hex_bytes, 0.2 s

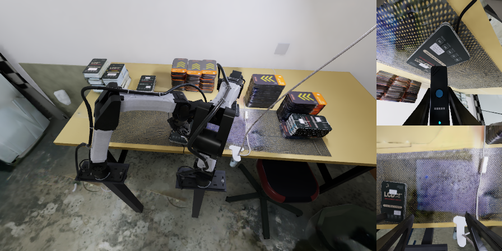R 166 589 553, 3 93 35, 99 1 -12, 91. L -49 640 528, -14 88 46, -83 14 -53, 31. Camera 737, 0 78 63, 100 0 0

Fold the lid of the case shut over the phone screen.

8008008008008008000117FE80080B7F67FF7F1BCF
